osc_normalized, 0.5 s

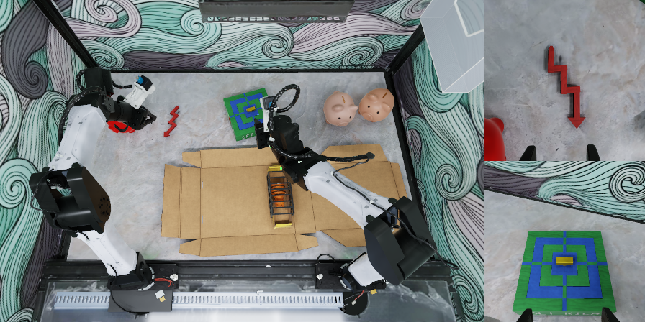R 441 -56 172, 84 27 -48, 31 -95 0, 47. L 480 311 129, 40 -32 -86, -56 -83 4, 33. Camera 39 10 893, 35 0 -94, 0 -100 0

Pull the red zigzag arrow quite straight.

[0.000, 0.000, 0.000, 0.000, 0.000, 0.000, 0.04, -0.021, -0.150, -0.253, -0.016, -0.034, -0.032, 0.31]
